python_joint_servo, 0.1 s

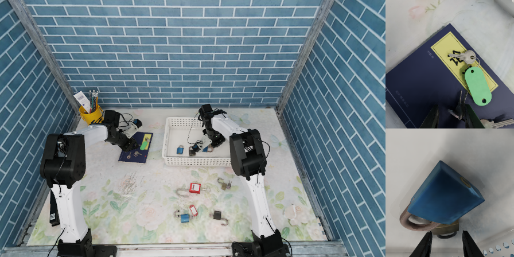R joints 18 138 113 -55 14 -103, 494 -182 20, 24 -18 -96, 86 50 12, 42. L joints -3 124 84 -27 20 37, 477 218 26, 35 -37 -86, -71 -71 2, 32. Camera -130 -51 868, 64 -2 -77, -1 -100 1
right.servo_j([0.318, 2.406, 1.973, -0.953, 0.252, -1.793])
right.gripper.move(0.042)
left.servo_j([-0.058, 2.157, 1.463, -0.478, 0.357, 0.645])
left.gripper.move(0.032)

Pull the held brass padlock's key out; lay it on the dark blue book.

left.servo_j([-0.061, 2.146, 1.461, -0.485, 0.356, 0.643])
left.gripper.move(0.033)
